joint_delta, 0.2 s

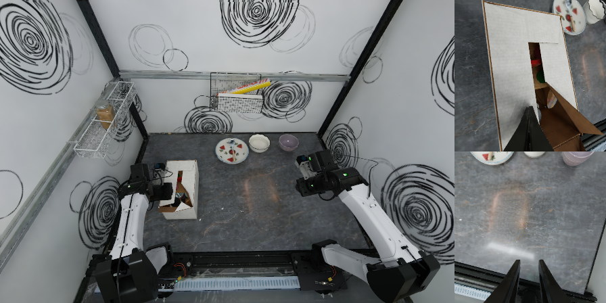R joints 13 63 66 -68 -1 0, 236 -240 210, 41 10 -91, 26 -97 1, 29. L joints 15 62 48 -51 23 11, 254 303 148, 48 -28 -83, -9 -96 27, 0. Camera -138 82 884, 64 -3 -77, -2 -100 2

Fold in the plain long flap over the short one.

R500500500500500500501 L499500486512500488500
